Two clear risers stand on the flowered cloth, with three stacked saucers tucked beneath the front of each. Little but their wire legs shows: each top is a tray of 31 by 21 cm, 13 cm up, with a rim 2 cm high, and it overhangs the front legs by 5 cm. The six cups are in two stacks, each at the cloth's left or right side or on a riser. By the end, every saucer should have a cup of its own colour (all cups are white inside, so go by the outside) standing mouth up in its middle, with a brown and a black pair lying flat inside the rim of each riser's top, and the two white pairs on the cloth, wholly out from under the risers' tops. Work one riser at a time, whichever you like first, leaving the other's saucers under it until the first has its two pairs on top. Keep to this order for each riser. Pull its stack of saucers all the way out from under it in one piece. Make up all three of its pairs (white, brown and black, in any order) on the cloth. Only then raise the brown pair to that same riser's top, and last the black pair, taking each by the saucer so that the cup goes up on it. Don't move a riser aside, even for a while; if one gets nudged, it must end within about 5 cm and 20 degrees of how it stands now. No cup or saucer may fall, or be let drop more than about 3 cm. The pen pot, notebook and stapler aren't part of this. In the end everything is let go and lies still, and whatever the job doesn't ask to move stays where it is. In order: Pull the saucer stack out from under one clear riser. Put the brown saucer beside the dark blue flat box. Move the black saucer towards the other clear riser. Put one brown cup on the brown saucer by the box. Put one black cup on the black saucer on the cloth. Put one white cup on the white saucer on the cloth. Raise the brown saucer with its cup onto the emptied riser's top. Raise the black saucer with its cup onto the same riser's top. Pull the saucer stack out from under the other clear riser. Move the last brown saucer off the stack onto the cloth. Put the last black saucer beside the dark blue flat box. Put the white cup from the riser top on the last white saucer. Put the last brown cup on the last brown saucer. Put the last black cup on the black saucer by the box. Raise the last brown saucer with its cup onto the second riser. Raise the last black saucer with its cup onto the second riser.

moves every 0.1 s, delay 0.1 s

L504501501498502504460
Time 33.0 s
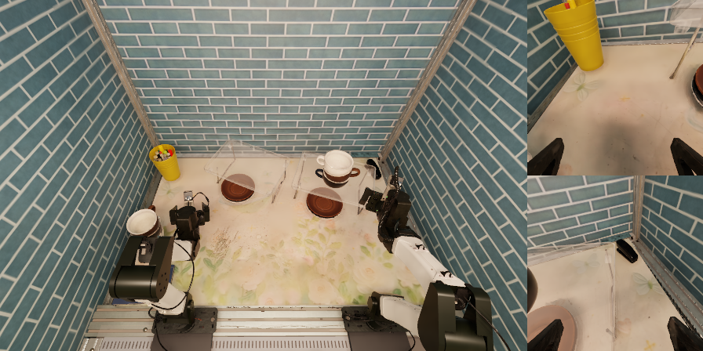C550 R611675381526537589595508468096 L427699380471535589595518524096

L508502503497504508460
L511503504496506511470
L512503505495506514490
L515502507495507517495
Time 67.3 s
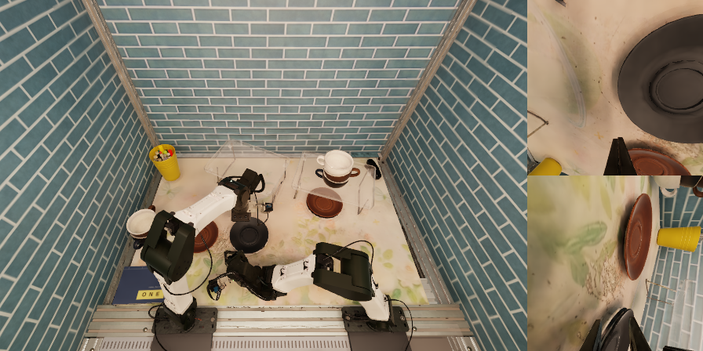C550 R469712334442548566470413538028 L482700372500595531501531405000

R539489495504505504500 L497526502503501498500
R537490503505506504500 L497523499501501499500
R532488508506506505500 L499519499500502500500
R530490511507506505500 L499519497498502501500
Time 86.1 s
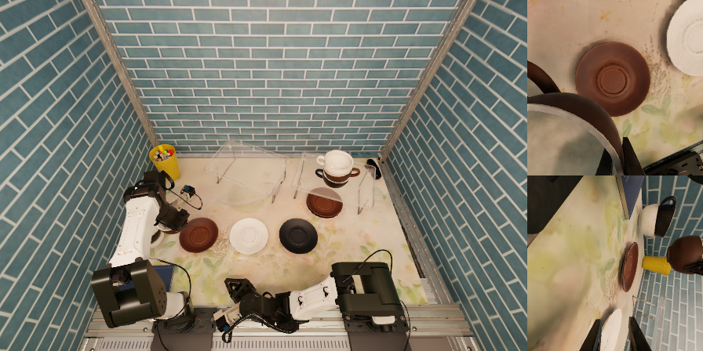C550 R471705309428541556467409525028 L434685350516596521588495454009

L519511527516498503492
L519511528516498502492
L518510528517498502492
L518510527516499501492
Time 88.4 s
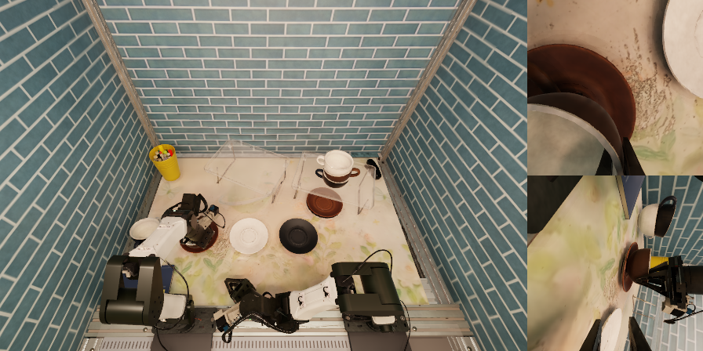C550 R471705309428541556467409525028 L448709349514596523587499451009

L501496512505500499492
L501496509504500499492
L501496506503500499492
L501496504
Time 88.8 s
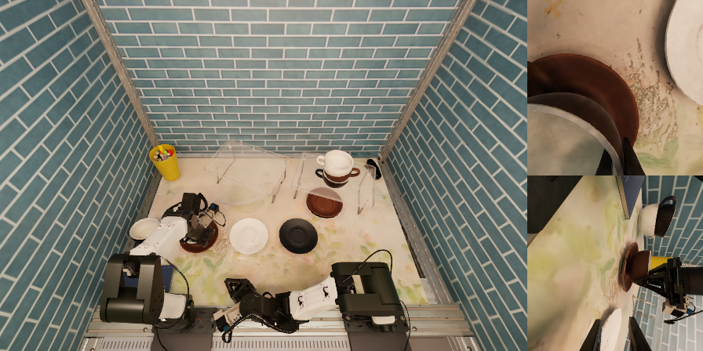C550 R471705309428541556467409525028 L448709351515596525587500451009

L500497503
L500497502
L500497502
L500497501
L500497501
L499497501
L500497501
L500497501
L500497501
L500498501
L500498501
L500498501
L500498501
L500498501
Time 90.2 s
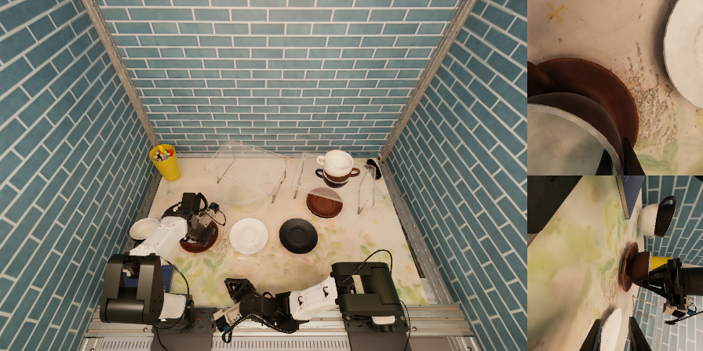C550 R471705309428541556467409525028 L448709352515595527587500451009

hold
hold
L499499501500500500518
L499499501500500500518
L500500499500500500515
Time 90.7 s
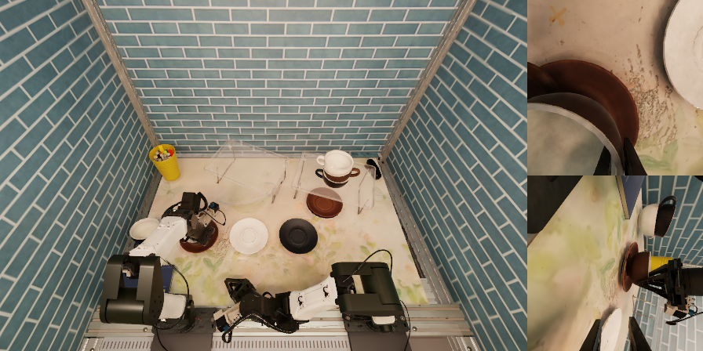C550 R471705309428541556467409525028 L448708353515595528587500451018

L500505496
L500507494497500500500
L499508494497500500500
L500493494
L500478493
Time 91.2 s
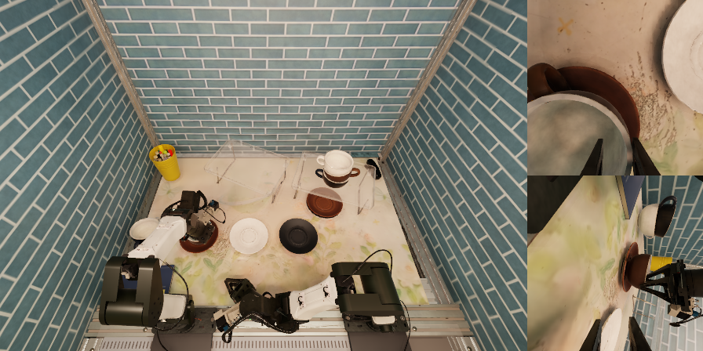C550 R471705309428541556467409525028 L449707354515594530587501451025

L500468493498501500500
L500462494499502500500
L486471491495502501500
L472481489490501501500
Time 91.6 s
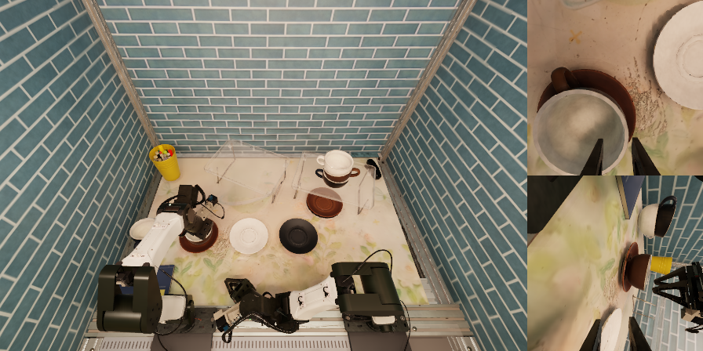C550 R471705309428541556467409525028 L448697354515594531587502451025

L468490488489501501500
L466493488488501501500
L467493488488501501500
L468491490490500501500
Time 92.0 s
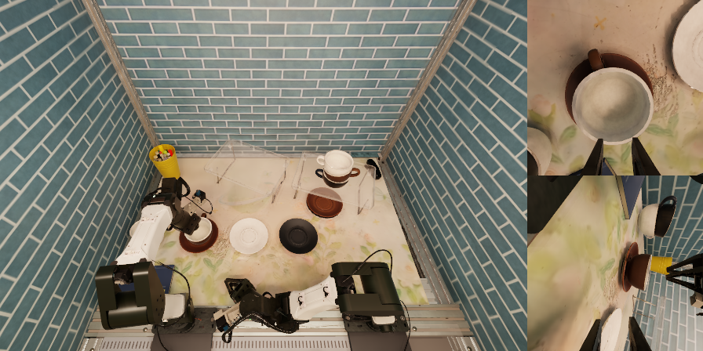C550 R471705309428541556467409525028 L436692353512596524589500454025

L466489491491499501500
L465489490491499502500
L465489490491498502500
L462491490491497502500
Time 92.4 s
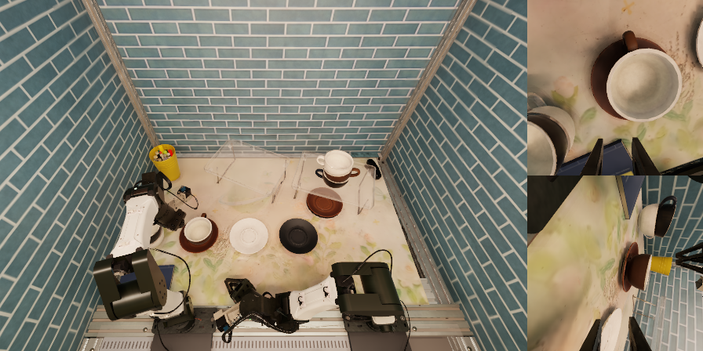C550 R471705309428541556467409525028 L425688353510597521591500458025

L461493489490497501500
L466496490490498500500
L469502491490498499500
L473507491490499499500
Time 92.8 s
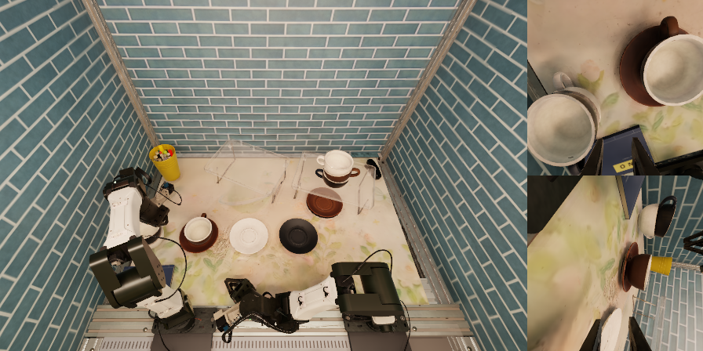C550 R471705309428541556467409525028 L411684354506598517594500465025

L475510492490499498500
L478509493491499498500
L486507494493500499500
L494509493495501499500
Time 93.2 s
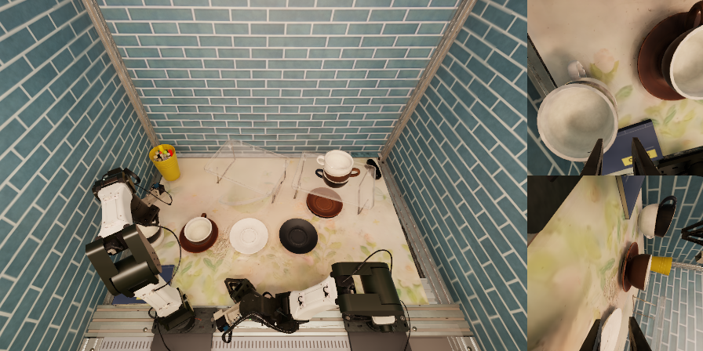C550 R471705309428541556467409525028 L403687353507599512595497468025

L499510493495501499500
L501513494496501498500
L501516493495500498500
L502518493495500498500
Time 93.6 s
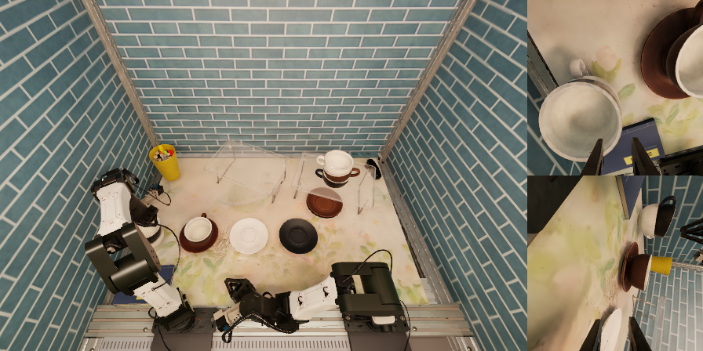C550 R471705309428541556467409525028 L403688353507599511594497467025

L501517494496500498500
L501517495496500498500
L500514495496500499500
L500511495496500499500
